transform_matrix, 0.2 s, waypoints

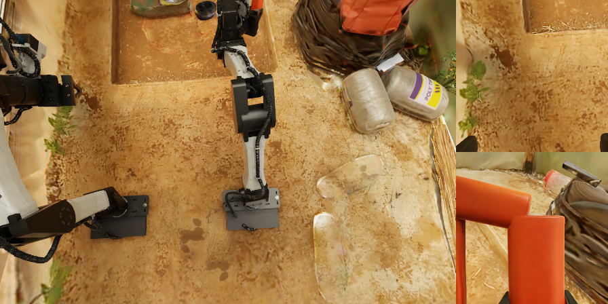R 616 -268 211, 77 -61 -20, -56 -79 24, 36. L 279 273 312, 48 -1 -88, -2 -100 0, 94. Camera -36 -118 853, 25 -4 -97, -6 -100 3
right matrix: 0.304 -0.564 0.768 0.616 0.067 -0.791 -0.608 -0.268 0.950 0.236 -0.202 0.211; gripper: 0.036
left matrix: 0.879 -0.021 0.477 0.279 -0.019 -1.000 -0.009 0.273 0.477 -0.001 -0.879 0.312; gripper: 0.094

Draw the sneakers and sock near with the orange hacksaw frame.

right matrix: 0.185 -0.581 0.792 0.620 0.048 -0.800 -0.598 -0.267 0.982 0.149 -0.120 0.234; gripper: 0.000
